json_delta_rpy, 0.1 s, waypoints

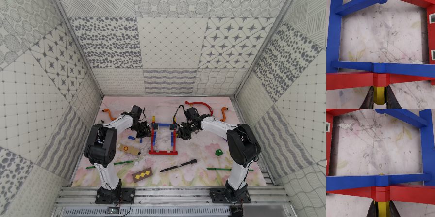R 334 -49 57, 8 53 -85, 100 -1 9, 18. L 340 143 59, 5 -51 -86, -100 3 -8, 18. Camera -118 57 881, 64 -1 -77, 0 -100 0

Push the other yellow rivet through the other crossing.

{"right": {"position": {"x": -3.0, "y": -1.8, "z": 32.8}, "rotation": {"roll": 0.2, "pitch": -0.1, "yaw": 0.6}, "grip": 0.00}, "left": {"position": {"x": -4.2, "y": -2.3, "z": 32.1}, "rotation": {"roll": -0.3, "pitch": -0.8, "yaw": -0.1}, "grip": 0.00}}
